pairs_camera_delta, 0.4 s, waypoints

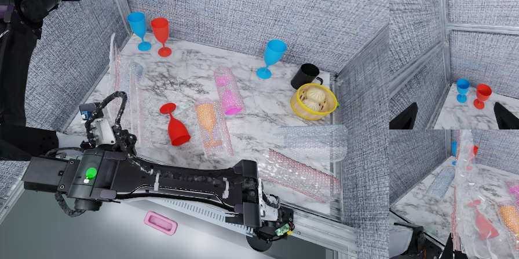R -200 -3 469, -13 -59 80, 99 -16 4, 2. L -336 -413 481, 1 -80 60, 100 1 0, 93. Camera 710, 0 -44 -90

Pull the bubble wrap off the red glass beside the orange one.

R: position x=-10 y=-29 z=-24 rotation rx=+2.2 ry=-1.3 rz=-9.6 grip=-2 | L: position x=+0 y=+22 z=-47 rotation rx=-2.4 ry=-0.2 rz=+0.1
